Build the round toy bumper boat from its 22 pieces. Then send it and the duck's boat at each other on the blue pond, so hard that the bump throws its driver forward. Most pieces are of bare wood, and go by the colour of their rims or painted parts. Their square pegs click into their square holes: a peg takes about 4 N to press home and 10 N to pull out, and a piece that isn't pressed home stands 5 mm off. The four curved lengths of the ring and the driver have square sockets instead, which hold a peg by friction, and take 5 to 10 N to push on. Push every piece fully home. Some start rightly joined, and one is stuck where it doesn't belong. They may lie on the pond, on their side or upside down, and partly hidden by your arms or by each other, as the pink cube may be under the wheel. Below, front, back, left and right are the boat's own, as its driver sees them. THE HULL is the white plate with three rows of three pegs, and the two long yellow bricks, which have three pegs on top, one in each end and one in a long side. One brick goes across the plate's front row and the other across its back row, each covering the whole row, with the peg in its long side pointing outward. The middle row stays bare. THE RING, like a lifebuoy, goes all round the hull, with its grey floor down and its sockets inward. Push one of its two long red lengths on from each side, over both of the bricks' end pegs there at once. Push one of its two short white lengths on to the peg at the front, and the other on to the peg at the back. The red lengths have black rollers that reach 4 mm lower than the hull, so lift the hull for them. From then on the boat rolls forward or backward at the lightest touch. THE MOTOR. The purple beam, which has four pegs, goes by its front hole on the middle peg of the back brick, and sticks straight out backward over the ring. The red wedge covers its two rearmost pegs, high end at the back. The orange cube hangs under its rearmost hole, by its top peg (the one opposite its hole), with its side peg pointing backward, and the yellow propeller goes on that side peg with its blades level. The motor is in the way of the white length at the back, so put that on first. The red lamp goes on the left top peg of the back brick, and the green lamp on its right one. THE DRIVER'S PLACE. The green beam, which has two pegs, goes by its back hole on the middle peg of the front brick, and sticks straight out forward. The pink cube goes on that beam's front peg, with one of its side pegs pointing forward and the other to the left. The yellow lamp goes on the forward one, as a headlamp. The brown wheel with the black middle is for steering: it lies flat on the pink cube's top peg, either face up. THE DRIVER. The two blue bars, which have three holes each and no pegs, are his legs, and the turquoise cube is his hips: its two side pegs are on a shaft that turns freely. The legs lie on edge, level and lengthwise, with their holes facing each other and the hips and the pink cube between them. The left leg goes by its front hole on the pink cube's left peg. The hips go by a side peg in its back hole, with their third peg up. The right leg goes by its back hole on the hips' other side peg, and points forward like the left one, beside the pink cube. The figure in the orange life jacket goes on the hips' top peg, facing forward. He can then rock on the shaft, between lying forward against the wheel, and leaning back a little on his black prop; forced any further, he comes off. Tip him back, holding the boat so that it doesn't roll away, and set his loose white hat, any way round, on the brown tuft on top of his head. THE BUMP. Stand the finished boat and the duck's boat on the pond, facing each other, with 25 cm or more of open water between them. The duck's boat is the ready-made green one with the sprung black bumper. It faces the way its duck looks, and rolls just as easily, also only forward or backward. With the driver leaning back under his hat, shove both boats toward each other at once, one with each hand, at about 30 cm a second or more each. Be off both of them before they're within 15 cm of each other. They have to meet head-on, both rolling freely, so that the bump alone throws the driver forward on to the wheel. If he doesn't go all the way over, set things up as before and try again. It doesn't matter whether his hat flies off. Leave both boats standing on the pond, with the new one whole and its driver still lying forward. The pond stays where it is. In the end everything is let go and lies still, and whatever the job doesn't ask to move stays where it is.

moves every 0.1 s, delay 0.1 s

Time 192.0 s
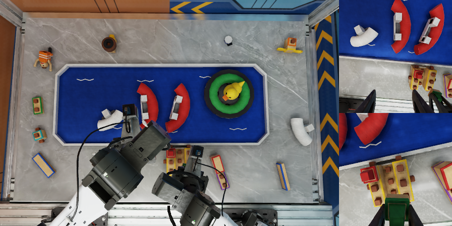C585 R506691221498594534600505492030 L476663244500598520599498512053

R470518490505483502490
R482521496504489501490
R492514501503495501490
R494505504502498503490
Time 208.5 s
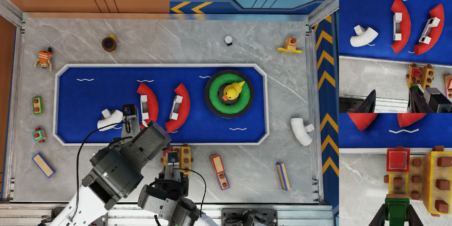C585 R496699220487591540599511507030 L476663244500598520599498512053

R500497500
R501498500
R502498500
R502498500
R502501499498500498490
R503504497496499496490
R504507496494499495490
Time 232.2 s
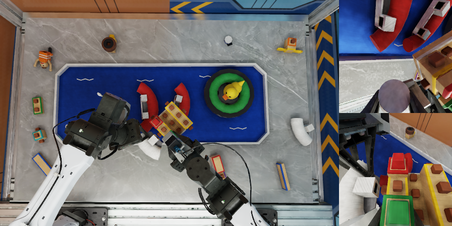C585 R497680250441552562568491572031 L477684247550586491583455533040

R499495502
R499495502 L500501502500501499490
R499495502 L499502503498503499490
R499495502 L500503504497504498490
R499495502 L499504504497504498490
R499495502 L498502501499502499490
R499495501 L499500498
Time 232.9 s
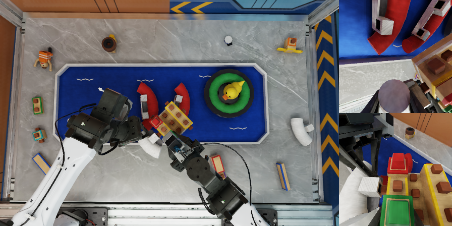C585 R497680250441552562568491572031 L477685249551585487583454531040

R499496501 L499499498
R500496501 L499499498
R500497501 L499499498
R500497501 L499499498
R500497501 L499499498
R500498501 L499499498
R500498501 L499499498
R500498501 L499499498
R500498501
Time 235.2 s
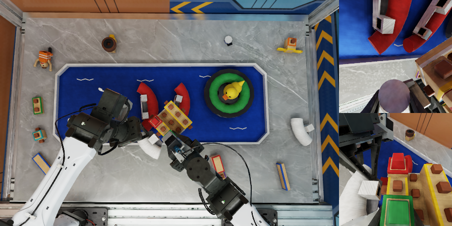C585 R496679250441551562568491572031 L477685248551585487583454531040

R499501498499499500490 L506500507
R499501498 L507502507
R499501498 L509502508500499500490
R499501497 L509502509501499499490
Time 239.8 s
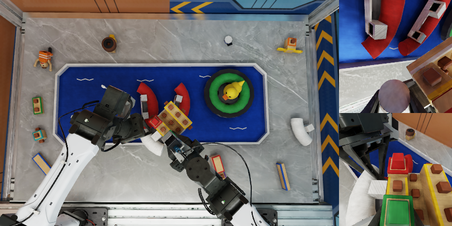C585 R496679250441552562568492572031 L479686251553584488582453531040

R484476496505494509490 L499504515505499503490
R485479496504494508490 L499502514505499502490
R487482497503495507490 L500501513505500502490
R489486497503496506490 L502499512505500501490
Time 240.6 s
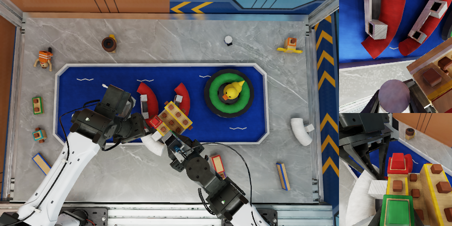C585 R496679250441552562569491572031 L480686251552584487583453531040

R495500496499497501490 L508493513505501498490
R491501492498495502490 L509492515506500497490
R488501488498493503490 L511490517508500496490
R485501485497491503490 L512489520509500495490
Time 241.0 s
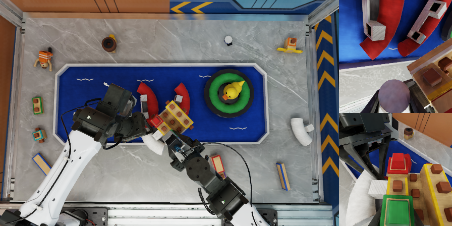C585 R497679250442552563569491571031 L480686252552584486583454531040

R484501485497490503490 L512488520510500495490
R482501481496489504490 L514487522511500494490
R479502478495487504490 L515485525512500493490
R477502475495485505490 L517483528513500492490
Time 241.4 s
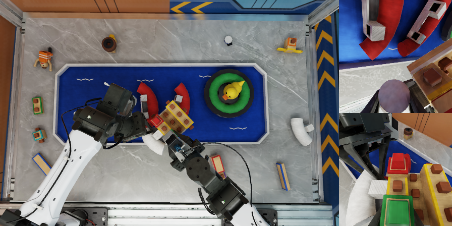C585 R497679250443552563570491571031 L480686252552584486583454531040

R474502472494483505490 L519482530515499491490
R472502469493481505490 L521480533516499489490
R471503467493481505490 L522479534517499489490
R469503464492479506490 L523477536518499488490
R467503461492477506490 L525475539520499487490
R464503457491475507490 L527473542521499486490
R462504454490474507490 L529471544522499485490
R460504451489472508490 L531469547523499484490
R459504450489471508490 L531469548524499483490
R457504446488470508490 L533466550525499482490
R455504442488468509490 L535464552527499481490
R456504443488468509490 L535464552527499481490
R454504439487466509490 L536462555528499480490
R454504439487466509490 L536462555528499480490
R454504439487466509490 L536462555528499480490
R454504439487466509490 L536462555528499480490
R454504439487466509490 L536462555528499480490
R454504439487466509490 L536462555528499480490
R454504439487466509490 L536462555528499480490
R454504440487466509490 L536462555528499480490
R454504439487466509490 L536462555528499480490
R454504439487466509490 L536462555528499480490
R454504439487466509490 L536462555528499480490
R454504439487466509490 L536462555528499480490
R454504440487466509490 L536462555528499480490
R454504439487466509490 L536462555528499480490
R500500500500500500490 L500500500500500500490
hold
R498500498 L500499501
R497500497
R495500495499497501490 L502498503
R493501493498495501490 L504497505502500499490
R491501490498494501490 L505496507503500498490
R489501488498493502490 L506494510504500498490
R487501486497491502490 L508493512504500497490
R485501484497490503490 L509492514505500497490
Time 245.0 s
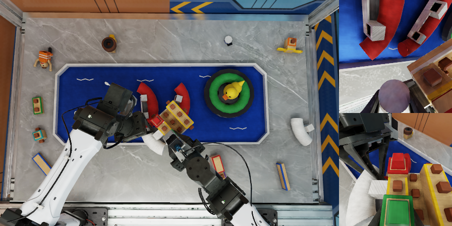C585 R497679250443552563570492571031 L481686252552584485583455532040

R485501484497490503490 L509492514505500497490
R483501482497488503490 L510490517508500495490
R481501480496487503490 L512489519510500494490
R479501477496486504490 L513488521511501492490
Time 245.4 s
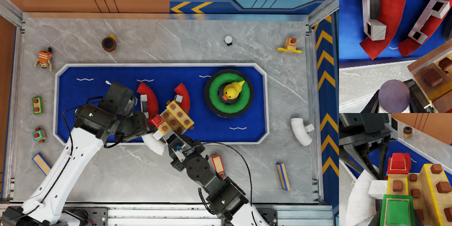C585 R497679250443553563571493570031 L481686252551584484583455532040

R477501475495484504490 L515487524513501491490
R476502473495483504490 L516486526514502490490
R474501470494482505490 L517485528515502489490
R474501470495482505490 L517485528515502489490
R472502468494480505490 L519484529516501488490
R470502466493479505490 L520482531517500487490
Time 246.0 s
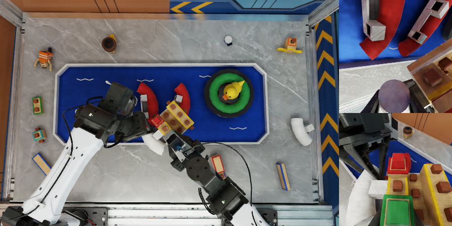C585 R497680250443553563571493570031 L481686252551584484583455532040

R469502463493478506490 L521481533519499486490
R467502461492476506490 L522479534520499485490
R465501459492475507490 L523476537521498484490
R462499457492474508490 L523472539523497484490
R462498458492474509490 L522471540523497485490
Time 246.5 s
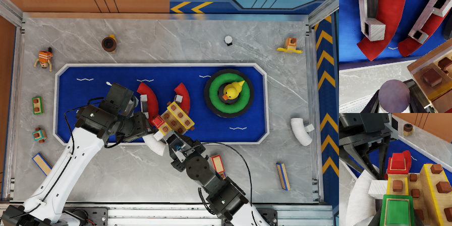C585 R498681250444555562570492571031 L481688251553583483582454532040

R460497455492473510490 L523468542524497485490
R458497453491472510490 L524466544524497484490
R457497450490471510490 L526464546525496484490
R455497448490469511490 L527463548525496484490
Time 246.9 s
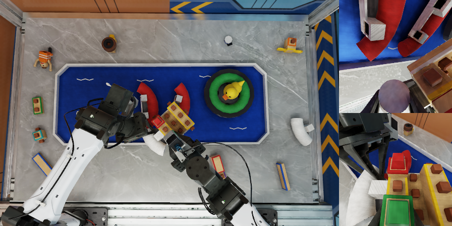C585 R498681250444555562570492571031 L481688251554583484582453533040

R454497445489468511490 L529461549526496483490
R452497443489467512490 L530459551527495483490
R452497443489467512490 L530459551527496483490
R453497443489467511490 L530459551527496483490
R453498443489467511490 L530459551527496483490
R453497443489467512490 L530459551527496483490
R453497443489467512490 L530459551527496483490
R453497443489467512490 L530459551527496483490
R453497443489467511490 L530459551527496483490
R453497443489467511490 L530459551527496483490
R453497443489467512490 L530459551527496482490
R453497443489467512490 L530459551527496482490
R453497443489467512490 L530459551527496483490
R453497443489467511490 L530459551527496482490
R453497443489467511490 L530459551527496482490
R500500500500500500490 L500500500500500500490
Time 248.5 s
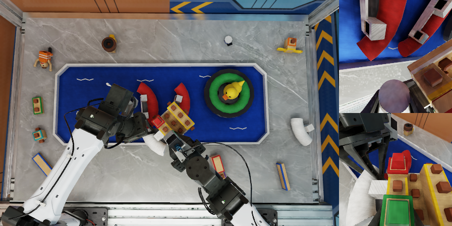C585 R498681250444555562570492571031 L481688251554583484582454534040

hold
R498500498 L500499501
R497500498
R502499502501501500490 L497500498499500501490
R506498506502503499490 L494502494497499503490
R508497508502505499490 L492503492496499504490
R511497511503506498490 L489504490495499505490
R511497511503506498490 L489504490495499505514
R511497511503506498490 L490504490495499505510
R510497510503506499490 L490504489495499505510
R510497510503506499490 L490504489495500505500
R508497508503505499490 L490504489495500505500
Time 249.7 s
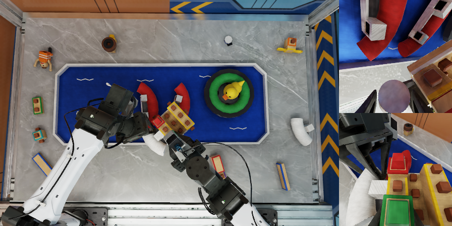C585 R498681250444555562570492571031 L482688251554583484582454535050

R508497508503505499490 L490504488495500505500
R508497508503505499490 L487495492497500503500
R508497508503505499490 L484486495498500502500
R508497508503505499490 L480477497
R508497508503505499490 L477468499500500501500
R507497507502505499490 L471473494499498502500
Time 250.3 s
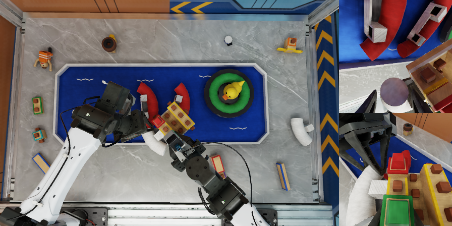C585 R498681250445555563571491570031 L479684254555583487580452535050

R506497506502504499490 L466482486497495504500
R508501499502502500490 L468486485498494503500
R511506492502500501490 L473488486500495502500
R516514483 L483491486
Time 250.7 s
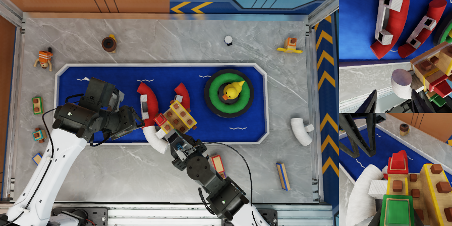C585 R500680250446553565572490568031 L472680255556583492578451540050

R520524477499500500490 L491494486498500502500
R512515479494503499490 L494495486498501502500
R503501482490506499490 L494495486497501502500
R493494482485515498490 L493495487497501502500
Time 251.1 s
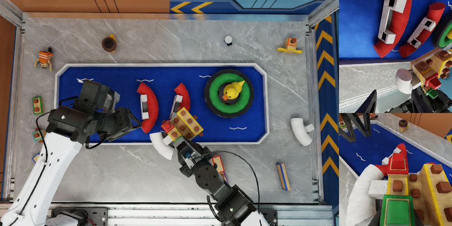C585 R505683245447555565574492567031 L471680255556582493577451540050

R488494479479522496490 L493495487497501502500
R490505473479531494490 L493495487497501502500
R498524469479538490490 L493495487497501502500
R506541462488543488490 L493495487497501502500
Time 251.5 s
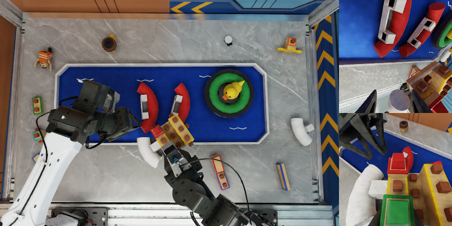C585 R494674239454560565583503556031 L471680255556582493577451540050

R510544460497546487490 L494495487
R509544461511542492490 L495496489
R507541466522537497490 L496497492
R513543476526529500490 L497500495
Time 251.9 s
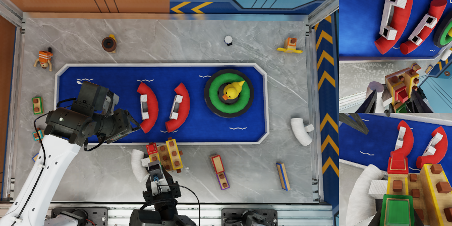C585 R485688221481566573597500524031 L471678253556583492578452540050

R517543485526521501490 L497501495
R520533497521514500490 L497501496
R522527504517509498490 L497501496
R521514508513506495490 L497501496
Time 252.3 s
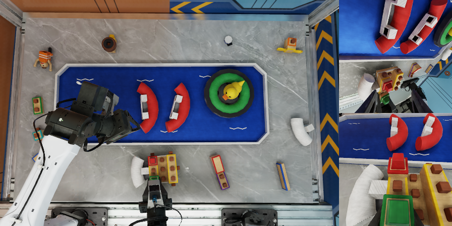C585 R484700214488554583599505511031 L471678253556583491578452540050

R520506509510505492490 L497501496
R521504509509504490490 L497501496
R523504507508503487490 L497501496
R522505506508502487490 L497501497
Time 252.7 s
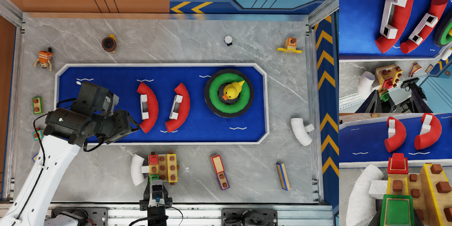C585 R483701215487552584599510508031 L471678253555583491578452540050

R523505506508502486490 L498500498
R523505506508502486490
R523505506508502486490
R523505506508502486490
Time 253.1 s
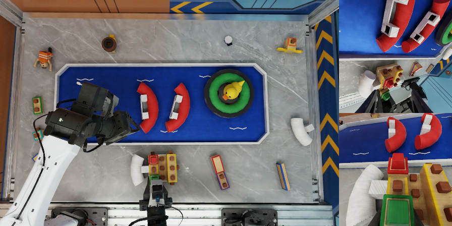C585 R483701215487552584599511508031 L470678252555583490578453540050

R523505506508502486490
R523505506508502486490
R523505506508502486490
R522505506507502486490
R520505504506501487490
R516502503504501490490
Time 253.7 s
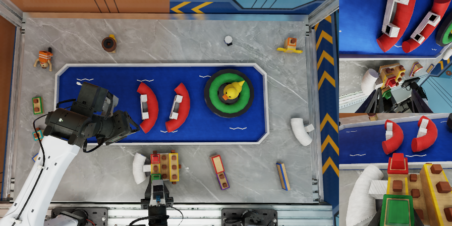C585 R486702216491549586600505507031 L470678252555583490579453540050

R512500502503500493490
R511500502503500493490
R510501501502500494490
R509500502502500494490
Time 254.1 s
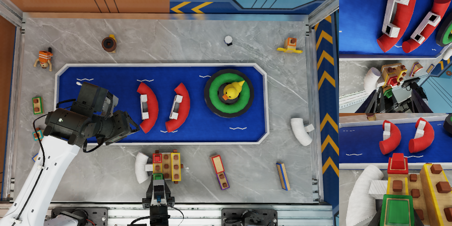C585 R486702216492549587600504507031 L470678252555583490579453540050

R509500502502500494490
R509500501502500494490
R509500501502500494490
R509500501502500494490
R509500502502500494490
R509500501502500494490
R508500501502500495490
R507500501502500495490
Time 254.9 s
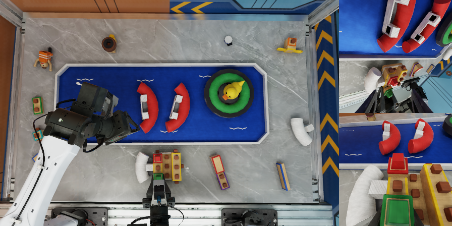C585 R487702216492548587600503507031 L470678252555583490579453540050

R507501501502500495490
R507501501501500496490
R507501501501500496490
R507501501501500496490
R506501501501500496490
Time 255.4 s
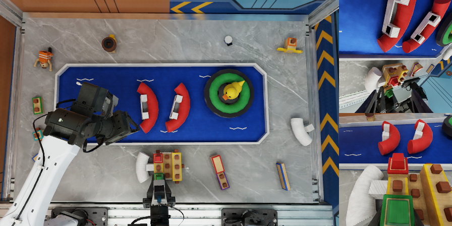C585 R487702216493548587600502507031 L470678252555583490579453540050

R506500501501500496490
R506500501501500496490
R507505503502501496490
R508509504502501496490
R509509504503501496490
R508510504502501496490
R505509504502501498490
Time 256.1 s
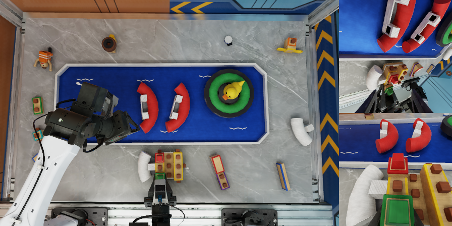C585 R489704217494548588600500507031 L470678252555583490579453540050

R504506504
R506506504502501497490
R507506505502502496490
R505504503502501496490
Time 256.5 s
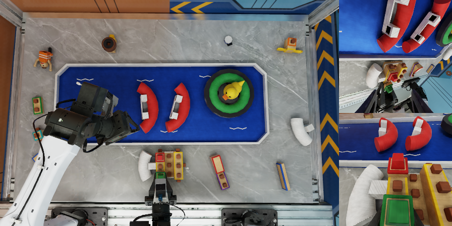C585 R489706217494547588600500506031 L470678252555583490579453540050

R503502501501500497490
R502502500
R502502500
R502502500
R502502500
R502502500
R502502500
R502502500
R501502500
R501502500
R501502500
hold
R501502500
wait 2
R501501499499500499514
R501501499499500499513
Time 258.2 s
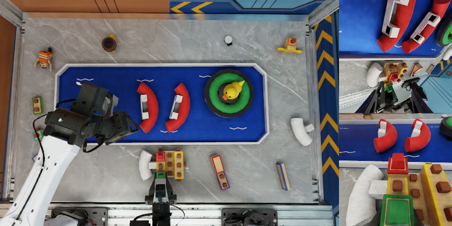C585 R489706217495545589600498506031 L470678252555583490579453540050

R501501499499500499512
hold
R500502499
R500502499
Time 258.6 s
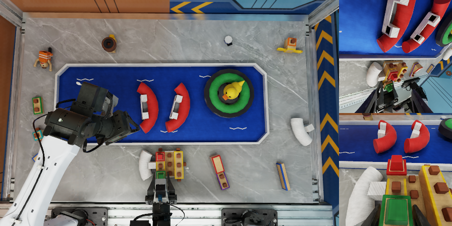C585 R490706218496545589600497506043 L470678252555583490579453540050

R498496491499499501500
R496489483499498502500
R497484473499498503500
R498481466499498503500
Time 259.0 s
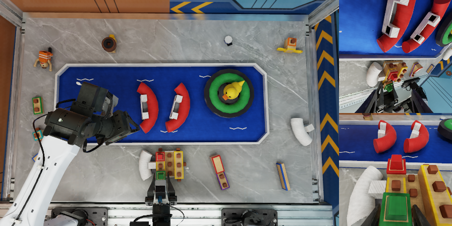C585 R489704214494545589600497508043 L470678252555583490579453540050

R499468469499500504500
R499456475500502504500
R498443497498506504514
R499434515495508503514
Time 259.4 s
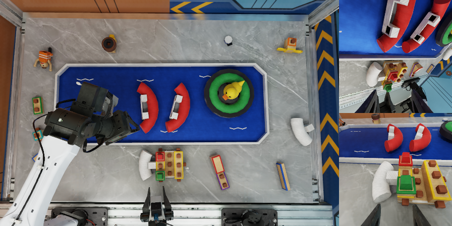C585 R485696206491545589600501509046 L470678252555583490579453540050

R503434535492511501508
R507439548488512499500
R512459556484511494500
R514475558481508491500
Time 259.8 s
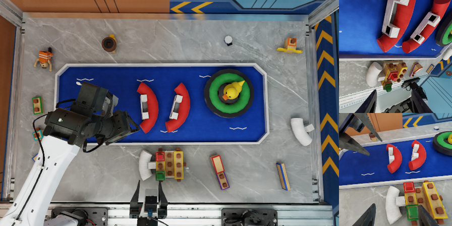C585 R482675219500548588599509495057 L470678252555583490579453540050

R514488561479505493500
R511496563479503496500
R511504563479500497500
R511508562480497499500
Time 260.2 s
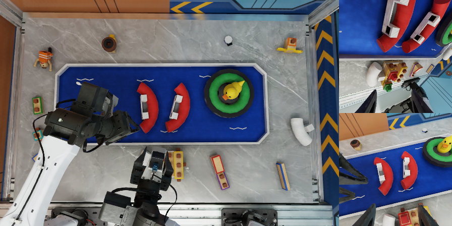C585 R489668246516561578598503478057 L470678252555583490579453540050

R513509561482495501500
R513508562484494503500
R513507562487493505500
R514508562489492507500
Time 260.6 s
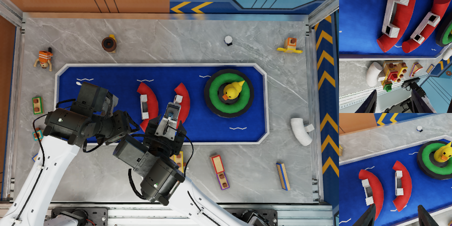C585 R500669268520571567596498473057 L470678252555583490579453540050

R518508561492491507500 L506504490500503504460
R520507561494490508500 L513508481500507508460
R523506561496489508500 L522512468502513514467
R525505561498489508500 L530516456503518518488
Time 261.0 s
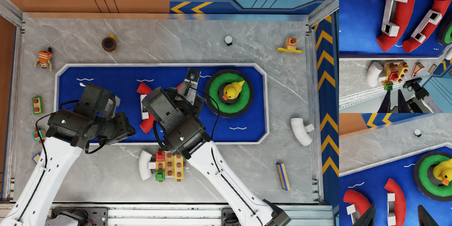C585 R513673288519577561596498473057 L474679249550586489583456534002

R528505560500488508500 L531520446505522523500
R530505559502488508500 L528523442508524527500
R533505556503488508500 L521522442512525529500
R535503556504488507500 L515521444515525529500
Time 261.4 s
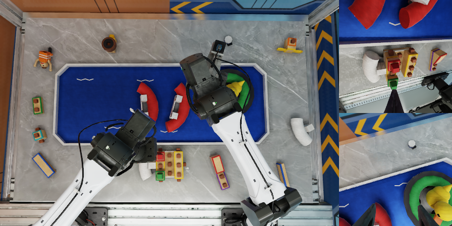C585 R531678305516580558597499475057 L488683229528595484596472503000

R538503554506488506500 L508519456517520524500
R541503552507487506500 L505517467518516519500
R544504547508487505500 L498520483514509514500
R545504547509487504500 L495522496510503510500
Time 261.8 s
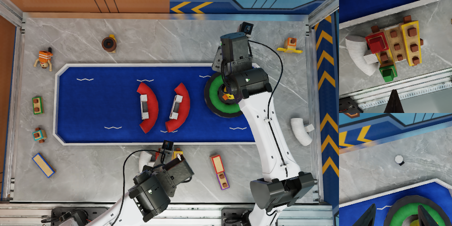C585 R548682317513580559597500477057 L493688214508599492597490477000

R547503544510487503500 L494516505506499506500
R548503543511487503500 L495510506504498504500
R551505538511488502500 L496507504503499503500
R553505536512488501500 L496507503502499503500
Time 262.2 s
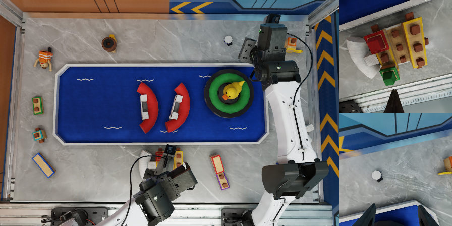C585 R573689327512579561598500481057 L492691214504600497597495475000

R554506531512488500500 L496507502502499503500
R554506529513487500500 L496507502501499503500
R553510525512488499500 L496507502501499503500
R553513521512488499500 L496507502501499503500
